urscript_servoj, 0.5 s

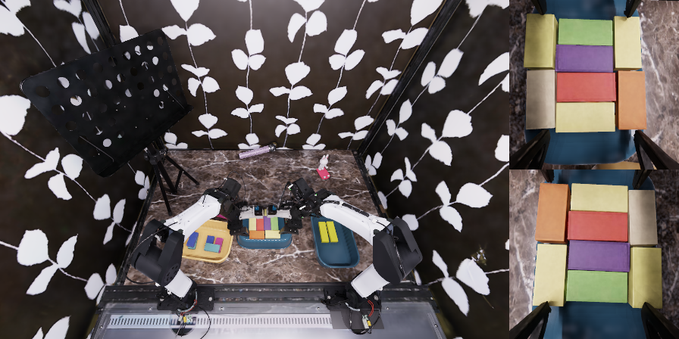R joints 33 94 66 -43 -25 -55, 260 -53 95, 0 51 -86, 100 2 2, 86. L joints -26 91 62 -46 27 61, 255 89 87, -2 -51 -86, -100 2 2, 88. Camera -101 71 899, 62 -2 -78, -1 -100 2
servoj([0.5738, 1.6470, 1.1450, -0.7523, -0.4362, -0.9607]) # right
rq_move(21) # right
servoj([-0.4589, 1.5875, 1.0846, -0.8039, 0.4706, 1.0610]) # left
rq_move(18) # left

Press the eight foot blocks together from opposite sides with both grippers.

servoj([0.5767, 1.6748, 1.1453, -0.7425, -0.4276, -0.9424]) # right
rq_move(17) # right
servoj([-0.4646, 1.5944, 1.0847, -0.7859, 0.4466, 1.0462]) # left
rq_move(16) # left
